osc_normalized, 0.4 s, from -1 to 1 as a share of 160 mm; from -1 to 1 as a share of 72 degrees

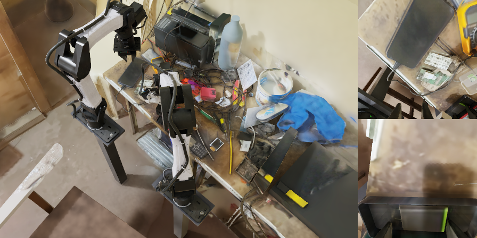R 223 38 16, -1 -1 -100, 96 28 -1, 55. L 249 272 152, 0 0 -100, 71 -70 0, 18. Camera -286 -451 1211, 38 32 -87, 66 -75 1

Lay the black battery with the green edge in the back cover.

[-0.017, -0.105, 0.244, 0.030, -0.027, -0.039, -0.22, 0.000, 0.000, 0.000, 0.000, 0.000, 0.000, 0.62]
